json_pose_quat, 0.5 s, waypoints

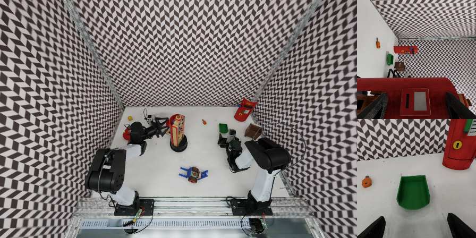R 412 -268 43, 96 -10 -26, -11 -99 0, 84. L 399 140 207, 52 -86 1, -1 1 100, 77. Camera -44 66 797, 63 1 -78, 0 -100 -1
{"right": {"position": [0.412, -0.268, 0.043], "rotation": [0.032, 0.794, -0.043, 0.606], "gripper": 0.084}, "left": {"position": [0.399, 0.140, 0.207], "rotation": [0.683, 0.679, 0.189, 0.192], "gripper": 0.077}}

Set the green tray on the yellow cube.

{"right": {"position": [0.425, -0.266, 0.038], "rotation": [0.027, 0.792, -0.036, 0.609], "gripper": 0.085}, "left": {"gripper": 0.078}}
